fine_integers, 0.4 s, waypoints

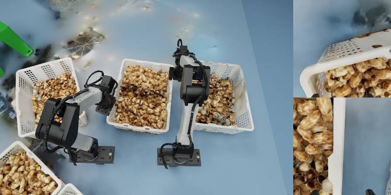R 453 -213 216, 18 6 -98, -7 -99 -7, 48. L 237 161 224, 16 3 -99, 93 -34 14, 47. Camera -162 -36 1075, 49 -1 -87, 3 -100 2
45342,-21319,21560,-30619,1240,-2749,4795,23707,16067,22387,25050,17675,2213,4704

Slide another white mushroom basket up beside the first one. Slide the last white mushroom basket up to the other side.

39523,-26984,22509,-31605,1071,-2926,4832,36547,28475,22500,29689,12209,4082,4820
